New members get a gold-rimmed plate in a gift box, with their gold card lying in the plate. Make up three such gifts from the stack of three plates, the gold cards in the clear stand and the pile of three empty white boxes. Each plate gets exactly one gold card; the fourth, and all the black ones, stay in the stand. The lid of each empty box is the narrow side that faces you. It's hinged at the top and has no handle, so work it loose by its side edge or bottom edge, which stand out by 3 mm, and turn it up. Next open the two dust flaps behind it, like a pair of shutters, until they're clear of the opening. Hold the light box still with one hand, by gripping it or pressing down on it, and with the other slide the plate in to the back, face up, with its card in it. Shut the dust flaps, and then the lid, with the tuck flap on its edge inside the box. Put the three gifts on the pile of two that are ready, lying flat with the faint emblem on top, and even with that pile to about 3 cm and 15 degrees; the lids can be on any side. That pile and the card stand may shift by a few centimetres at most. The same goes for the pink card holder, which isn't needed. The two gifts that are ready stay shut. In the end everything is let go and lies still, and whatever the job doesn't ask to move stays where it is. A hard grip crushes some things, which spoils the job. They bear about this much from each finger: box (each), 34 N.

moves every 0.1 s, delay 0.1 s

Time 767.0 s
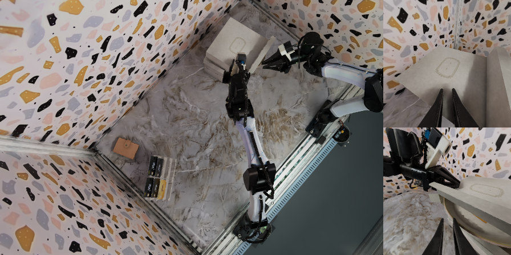C581 R576738358403512480481511598017 L548733361508532594600500491016

R484499516506516499500 L498516499495500500500
R485499517506517499500 L498517499495500500500
R488505516503516497500 L498516499495500500500
R492511514500515494500 L498516499495500500500
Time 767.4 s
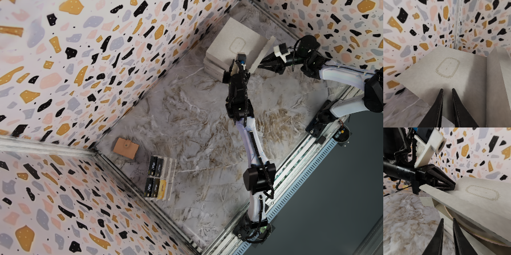C581 R571738359402515490491507599017 L548733361508532594600500491016

R493510514500515495500 L498516499495500500500
R493508514500515495500 L498516499495500500500
R492506513502515496500 L498516499495500500500
R491503513503515497500 L498516499495500500500
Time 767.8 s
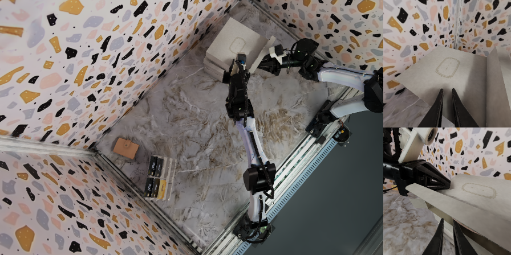C581 R569741360402519500501506600017 L548733361508532594600500491016

R491500513504515498500 L498516499495500500500
R491499514504516499500 L498516499495500500500
R494497513503513500500 L498516499495500500500
R497496513502510500500 L498516499495500500500
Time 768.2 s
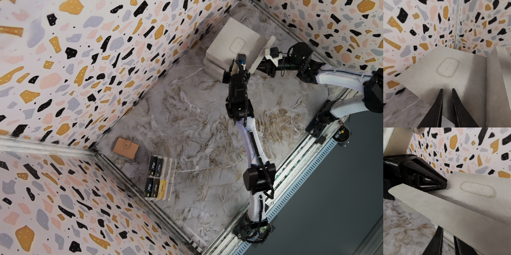C581 R566742361403522510510503599017 L548733361508532594600500491016

R500495512501508501500 L498517499495500500500
R500495511501506502500 L498516499495500500500
R507494508498500503500 L498516499495500500500
R513494505495495503500 L498516499495500500500
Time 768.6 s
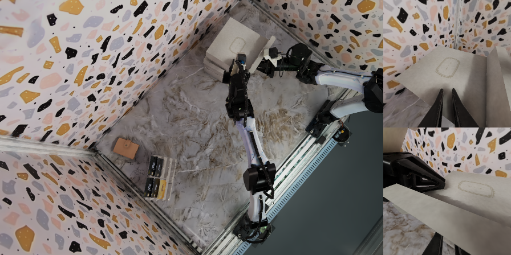C581 R566743361403523511512502599017 L548733361508532594600500491016

R519494501493489504500 L498516499495500500500
R522494496491485504500 L498516499495500500500
R522494490490482504500 L498516499495500500500
R522496485489480504500 L498516499495500500500
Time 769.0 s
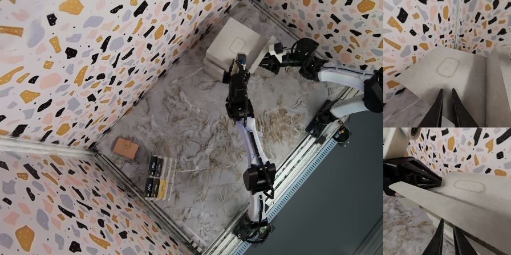C581 R572742364402520502503509600017 L548733361508532594600500491016

R521494485492490499500 L498516499495500500500
R521493488496500494500 L498516499495500500500
R521490490499509489500 L498516499495500500500
R522490495502515487500 L498516499495500500500
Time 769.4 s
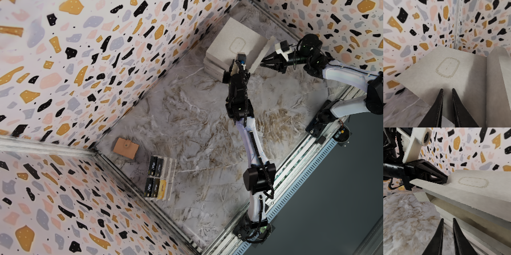C581 R578739361402521496499513599017 L548733361508532594600500491016

R522496501502519484500 L498516499495500500500
R521501503501520483500 L498516499495500500500
R520500505501520483500 L498516499495500500500
R518496506502519486500 L498516499495500500500
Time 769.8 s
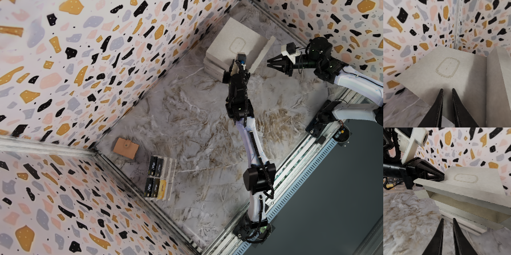C581 R584738360407535513518511598017 L548733361508532594600500491016

R516493506503516488500 L498516499495500500500
R512494506502512492500 L498516499495500500500
R511492506502511493500 L498516499495500500500
R511490505503510494500 L498516499495500500500
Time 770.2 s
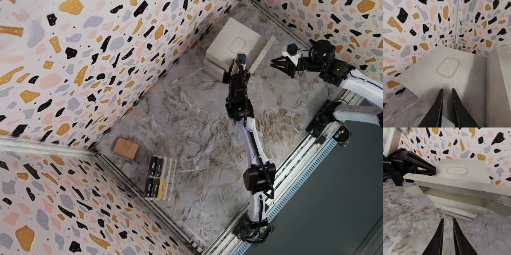C581 R588738361414544525531507595017 L548733361508532594600500491016

R511486504504510494500 L498516499495500500500
R511483504504511495500 L498516499495500500500
R509484504504509496500 L498516499495500500500
R507487503502507498500 L498516499495500500500
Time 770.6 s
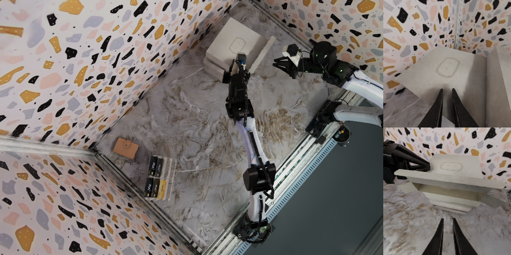C581 R590737361419549532538502592017 L548733361508532594600500491016

R505488503502505500500 L498516499495500500500
R502488502501503501500 L498516499495500500500
R501485501502502503500 L498516499495500500500
R500485501502502503500 L498516499495500500500
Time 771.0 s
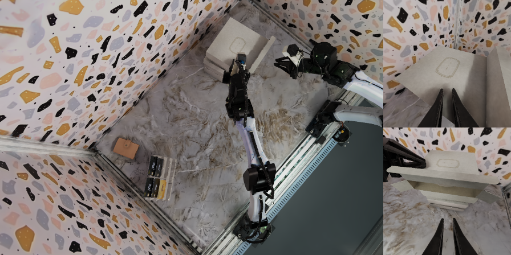C581 R591738361422552535541501591017 L548733361508532594600500491016

R500486501502501503500 L498516499495500500500
R499490501 L498516499495500500500
R500496501 L498516499495500500500
L498516499495500500500
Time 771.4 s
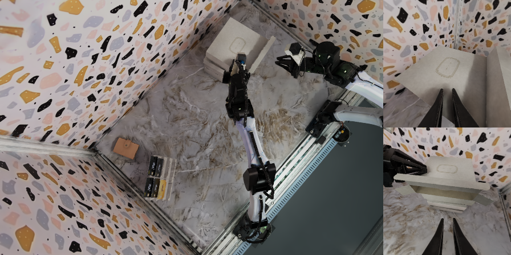C581 R591734361421549537542500591017 L548733361508532594600500491016

L498516499495500500500
L498516499495500500500
L498516499495500500500
L498516499495500500500
R504505514500499502540 L498516499495500500500
R508509527501499504540 L498516499495500500500
R507510527502498504534 L498516499495500500500
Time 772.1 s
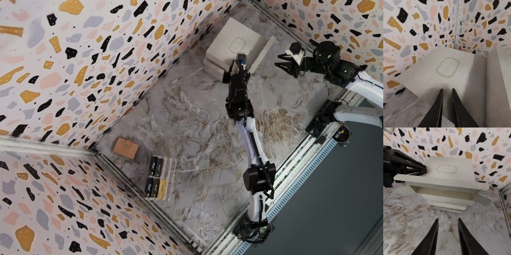C581 R593734365421548538544501590056 L548733361508532594600500491016

R505514528503495505514 L498516499495500500500
R504516527504492506507 L498516499495500500500
R503514523503493505500 L498516499495500500500
R504514525504493505500 L498516499495500500500
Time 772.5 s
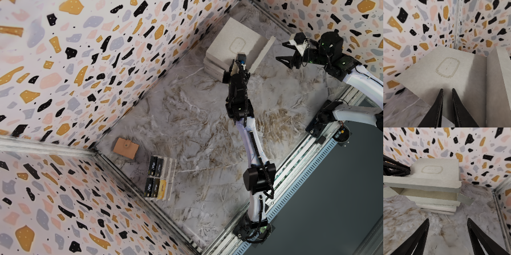C581 R597738377420545540545502589069 L548733361508532594600500491016

R504512526505492507500 L498516499495500500500
R503511523504493506500 L498516499495500500500
R501510512503494504500 L498516499495500500500
R496505499503493503500 L498516499495500500500
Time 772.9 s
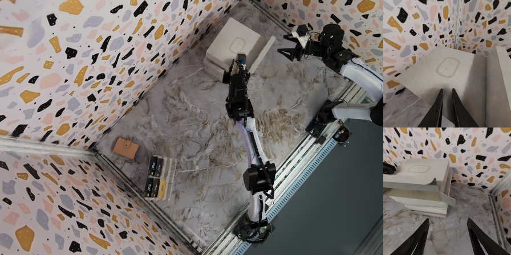C581 R600741385417540539544503590069 L548733361508532594600500491016

R489503499503494502500 L498516499495500500500
R483506504501495501500 L498516499495500500500
R479508508501496500500 L498516499495500500500
R475505511501497500500 L498516499495500500500
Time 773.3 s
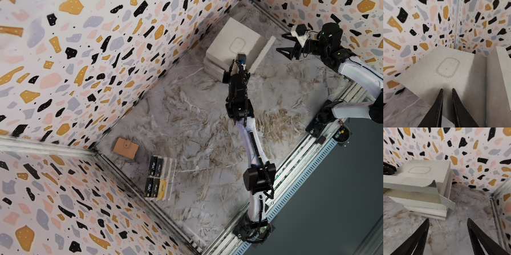C581 R596742386415540536540503592069 L548733361508532594600500491016

R475499513503498501500 L498516499495500500500
R476498515 L498516499495500500500
R481499507 L498516499495500500500
R485500498 L498516499495500500500
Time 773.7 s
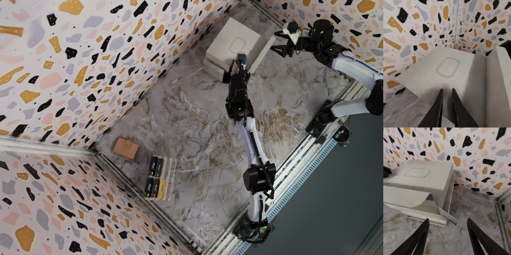C581 R589742389415539534538501593069 L548733361508532594600500491016

R488499491 L498516499495500500500
R489499489 L498516499495500500500
R497499485 L498516499495500500500
R504498482 L498516499495500500500
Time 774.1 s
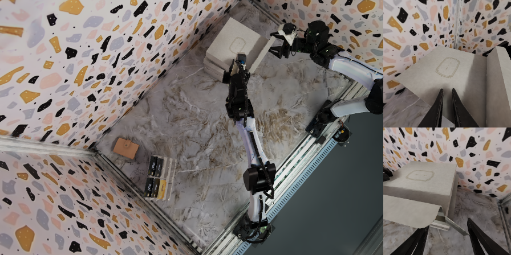C581 R586741386414539534537501593069 L548733361508532594600500491016

R509500479 L498516499495500500500
R510502478 L498516499495500500500
R506507477 L498516499495500500500
R503510477 L498516499495500500500
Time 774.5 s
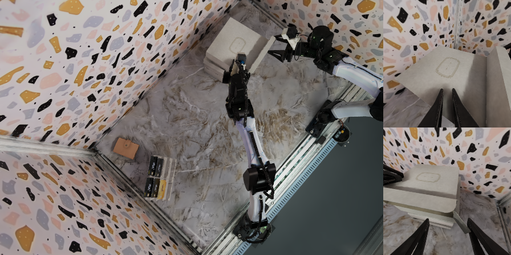C581 R588738380414536536538499592069 L548733361508532594600500491016

R499512477497500498500 L498516499495500500500
R497513478497501498500 L498516499495500500500
R494515481497501498500 L498516499495500500500
R492516483497501498500 L498516499495500500500
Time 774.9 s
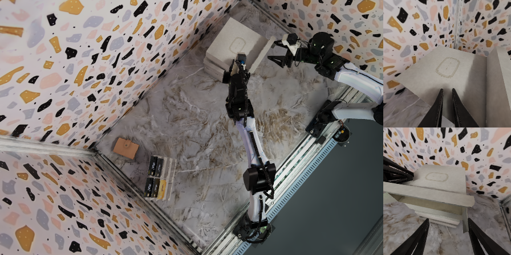C581 R586738374414536535537499593069 L548733361508532594600500491016

R489515488498502498500 L498516499495500500500
R487512492 L498516499495500500500
R487510498 L498517499495500500500
R487510502 L498516499495500500500
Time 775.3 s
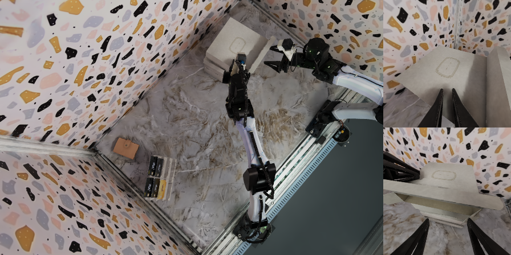C581 R582740370414538534537500593069 L548733361508532594600500491016

R488509506 L498516499495500500500
R487504507 L498516499495500500500
R490498506 L498516499495500500500
R492495505502500503500 L498516499495500500500
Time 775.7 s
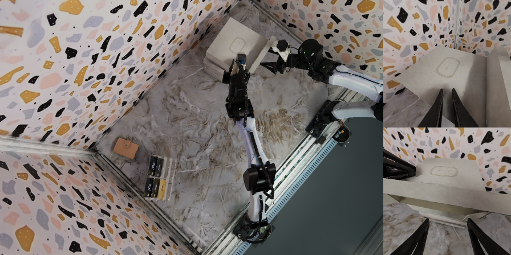C581 R580743371416541535538501592069 L548733361508532594600500491016

R502493491502500503500 L498516499495500500500
R510492479502500502500 L498516499495500500500
R507494467503503504500 L498516499495500500500
R501501462504507506500 L498516499495500500500
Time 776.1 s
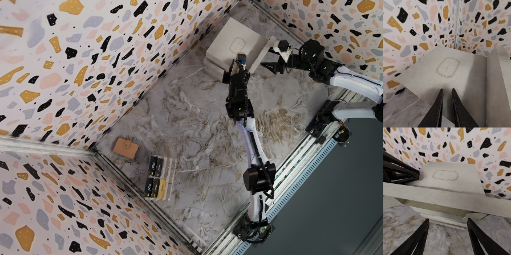C581 R581738366414536536538500592069 L548733361508532594600500491016

R492511465503510506500 L498516499495500500500
R488512474504515508500 L498516499495500500500
R493503491504514508500 L498516499495500500500
R494497495505515510500 L498516499495500500500
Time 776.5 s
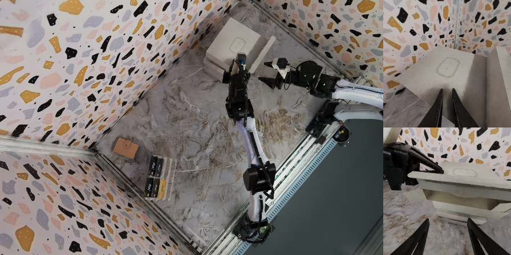C581 R576743351414532539541499591069 L548733361508532594600500491016

R495496497505515510500 L498516499495500500500
R493501491505513509500 L498516499495500500500
R496503495504510506500 L498516499495500500500
R499502500503511506500 L498516499495500500500
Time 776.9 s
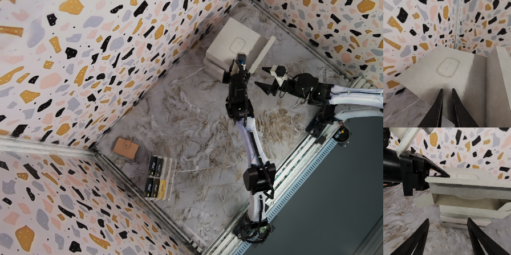C581 R573742347416525548549498587069 L548733361508532594600500491016

R499500500503510506500 L498516499495500500500
R498503496503508506500 L498517499495500500500
R499506496502507505500 L498516499495500500500
R500505497502507504500 L498516499495500500500
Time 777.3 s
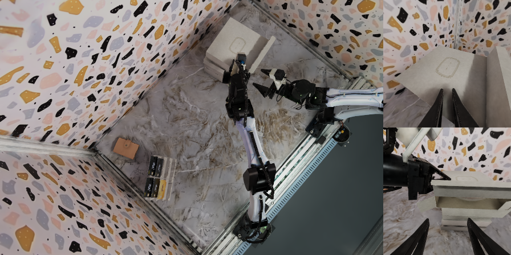C581 R572741346418519554554498584069 L548733361508532594600500491016

R500504497502507504500 L498516499495500500500
R500504496502506504500 L498516499495500500500
R501505498502505503500 L498516499495500500500
R502505500501504502500 L498516499495500500500
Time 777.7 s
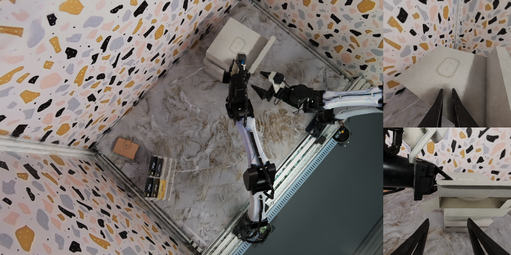C581 R570741343419516557557498582069 L548733361508532594600500491016

R503506502500504502500 L498516499495500500500
R503507501 L498516499495500500500
R503508500 L498516499495500500500
R503508500 L498516499495500500500
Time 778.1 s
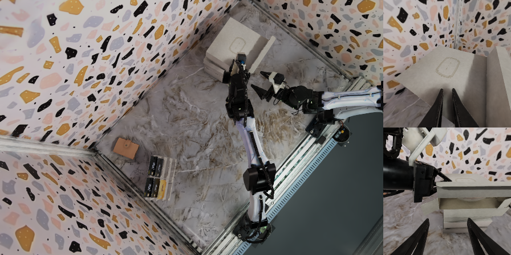C581 R571740344421514559559499580069 L548733361508532594600500491016

R502507500 L498516499495500500500
R501504500 L498516499495500500500
L498516499495500500500
L498516499495500500500
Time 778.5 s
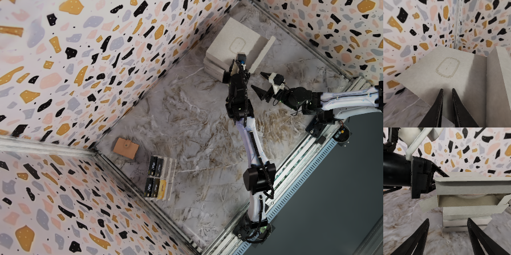C581 R571742344421514560560499580069 L548733361508532594600500491016

L498516499495500500500
L498516499495500500500
L498516499495500500500
L498516499495500500500
R494502490502503502500 L498516499495500500500
R489503479504507505500 L498516499495500500500
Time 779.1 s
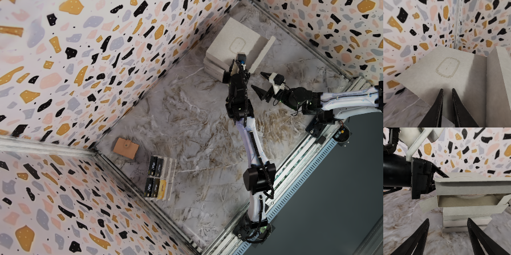C581 R571742343421514560561499579069 L548733361508532594600500491016

R484502471506510508500 L498516499495500500500
R486496474507514511500 L498516499495500500500
R493485490505514512500 L498516499495500500500
R497476502503511512500 L498516499495500500500
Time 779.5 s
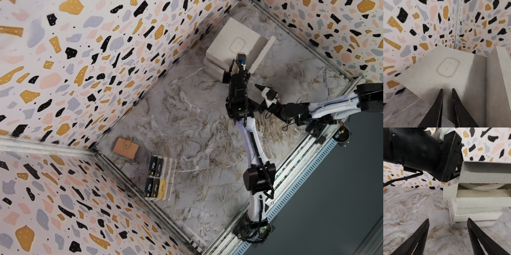C581 R565750331424510564564495577069 L548733361508532594600500491016

R494473513501508510500 L498516499495500500500
R487480517501505507500 L498516499495500500500
R480487519501503504500 L498516499495500500500
R478492519 L498516499495500500500
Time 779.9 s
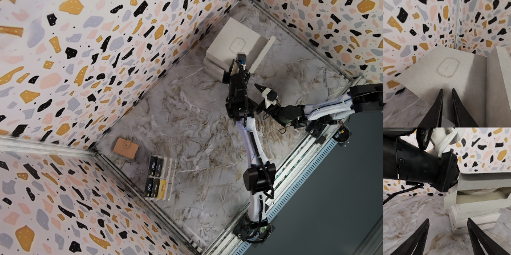C581 R563745335428503570570500572069 L548733361508532594600500491016

R476493517 L498516499495500500500
R475492516 L498516499495500500500
R484492515 L498516499495500500500
R493493515 L498516499495500500500
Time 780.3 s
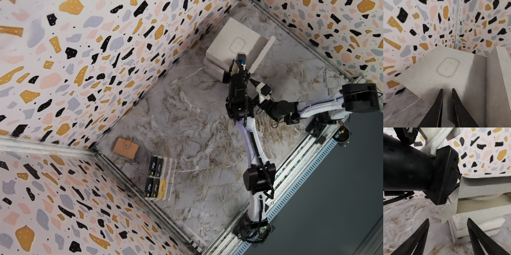C581 R558745340429503571571501571069 L548733361508532594600500491016

R501493514 L498516499495500500500
R504492514 L498516499495500500500
R511492510 L498516499495500500500
R517491507 L498516499495500500500
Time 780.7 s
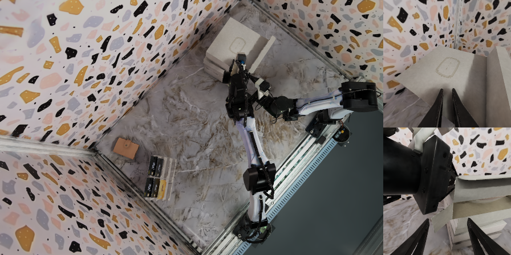C581 R559746344429504571571500571069 L548733361508532594600500491016

R520489505 L498516499495500500500
R521489505 L498516499495500500500
R519490508 L498516499495500500500
R517491511 L498516499495500500500
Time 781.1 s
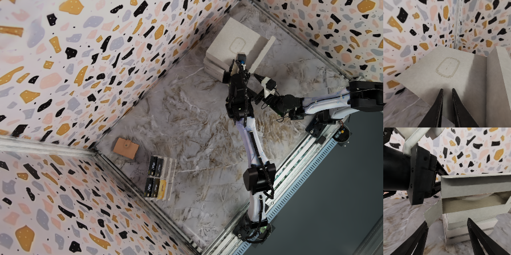C581 R566745344429503570570501571069 L548733361508532594600500491016

R514491514 L498516499495500500500
R513492515 L498516499495500500500
R510493516 L498516499495500500500
R507494517 L498516499495500500500
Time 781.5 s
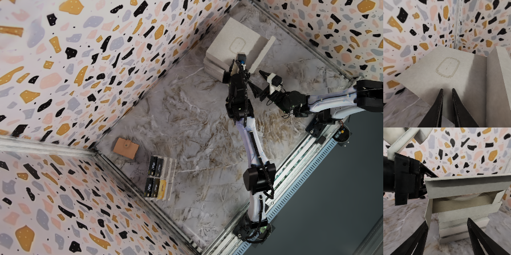C581 R571744349429503571571502571069 L548733361508532594600500491016

R502494517 L498516499495500500500
R498493516 L498516499495500500500
R495493513 L498516499495500500500
R492493511 L498516499495500500500
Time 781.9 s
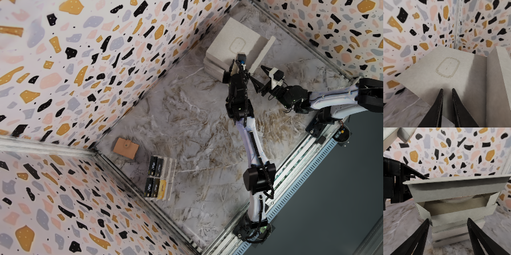C581 R572744354430503571571502570069 L548733361508532594600500491016

R488493510 L498516499495500500500
R486493510 L498516499495500500500
R488493507 L498516499495500500500
R492493505 L498516499495500500500
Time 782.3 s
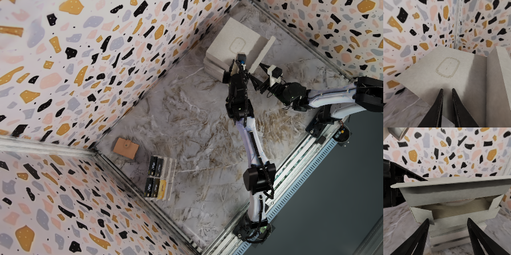C581 R570744356429503570570501571069 L548733361508532594600500491016

R504491502 L498516499495500500500
R514489500 L499516499495500500500
R523487500501498497500 L498516499495500500500
R529488500499497495500 L498516499495500500500
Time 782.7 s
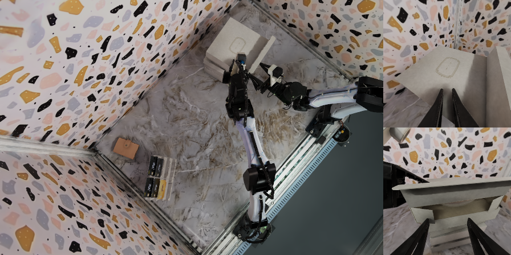C581 R573742356428502570570502572069 L548733361508532594600500491016

R526490504495493489500 L498517499495500500500
R522498506492489483500 L498516499495500500500
R519504506489485477500 L498516499495500500500
R515505503486482476500 L498516499495500500500
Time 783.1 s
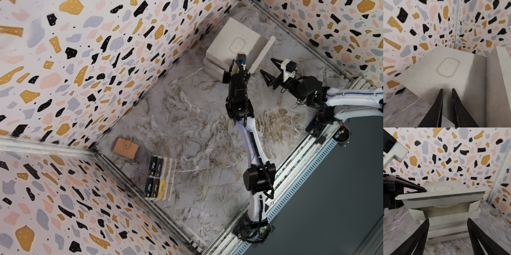C581 R583735359426509567567500574069 L548733361508532594600500491016

R507508497488484480500 L498516499495500500500
R508511494489484481500 L498516499495500500500
R508513493489485481500 L498516499495500500500
R512504496490486484500 L498516499495500500500
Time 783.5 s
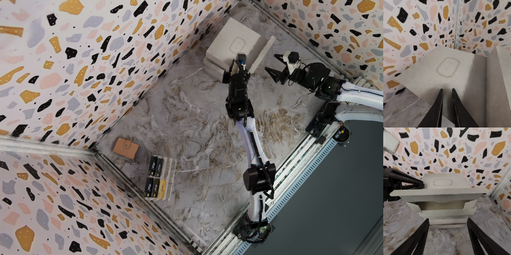C581 R586737361422529556558499582069 L548733361508532594600500491016

R509495495494489490500 L498516499495500500500
R508494493495489492500 L498516499495500500500
R507496493495490492500 L498516499495500500500
R508493497495491492500 L498516499495500500500
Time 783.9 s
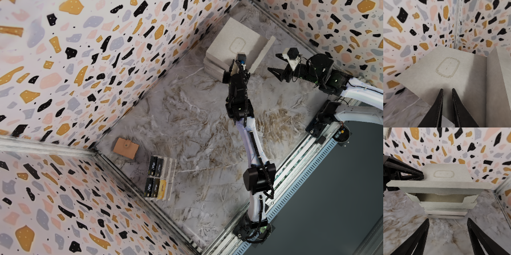C581 R588737361421540547552500586069 L548733361508532594600500491016

R508490498496491492500 L498516499495500500500
R508493498495490492500 L498516499495500500500
R507496497496491493500 L498516499495500500500
R505499495497493495500 L498516499495500500500
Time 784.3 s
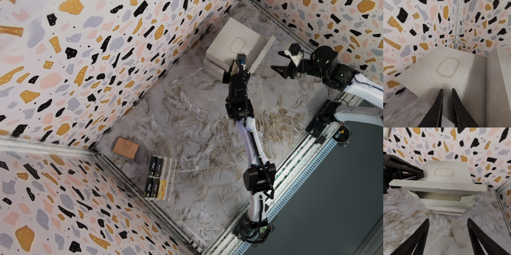C581 R590734363422546542547500588069 L548733361508532594600500491016

R503498493498494496500 L498516499495500500500
R502496495499496498500 L498516499495500500500
R501494497500497499500 L498516499495500500500
R501493498 L498516499495500500500
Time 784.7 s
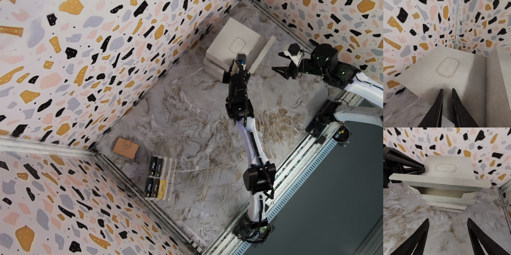C581 R591736361422549539545501589069 L548733361508532594600500491016

R501492498 L498516499495500500500
R501493499 L498516499495500500500
R501495499 L498516499495500500500
R501498499 L499516499495500500500
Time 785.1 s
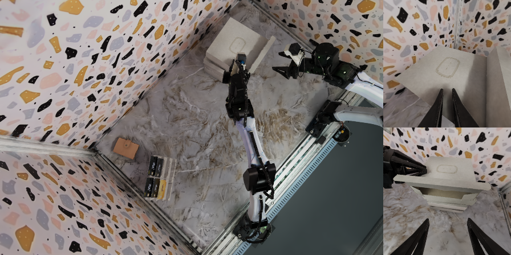C581 R591734361421549538543500590069 L548733361508532594600500491016

L498516499495500500500
L498516499495500500500
R500498501 L498516499495500500500
R500497501 L498516499495500500500
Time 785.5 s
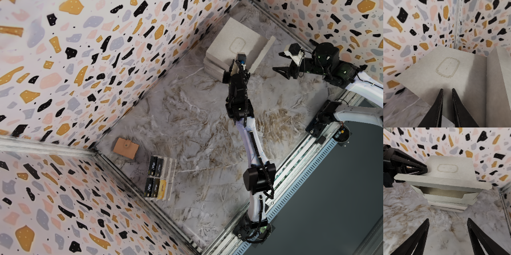C581 R591734361421550537543500590069 L548733361508532594600500491016

R500497501 L498516499495500500500
R500498500 L498516499495500500500
L498516499495500500500
L498516499495500500500
L498516499495500500500
L498516499495500500500
L498516499495500500500
R496492499503502507460 L498516499495500500500
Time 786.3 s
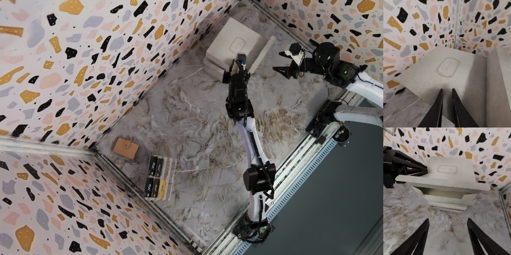C581 R591734361421549537543500590069 L548733361508532594600500491016

R493484498507503513460 L498516499495500500500
R491477498511505519460 L498516499495500500500
R488476498512506522469 L498516499495500500500
R487473500512508524478 L498516499495500500500
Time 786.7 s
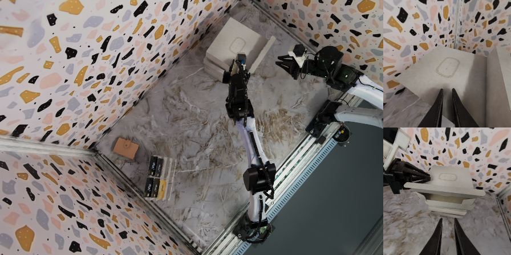C581 R589729359416535542545498590002 L548733361508532594600500491016

R487470502512509525500 L498516499495500500500
R488466502513509527500 L498516499495500500500
R490463503513509528500 L498516499495500500500
R491462503513510528500 L498516499495500500500
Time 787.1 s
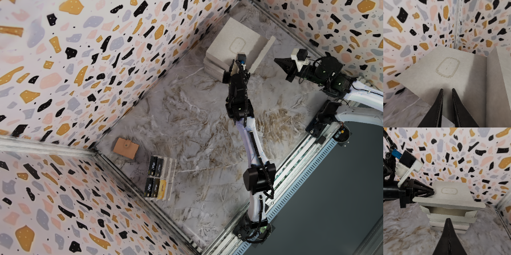C581 R585722358413511549549497587000 L548733361508532594600500491016

R491463502513510528500 L498516499495500500500
R496473503509508521500 L498516499495500500500
R501482504505506515500 L498516499495500500500
R492488512503505509500 L498516499495500500500
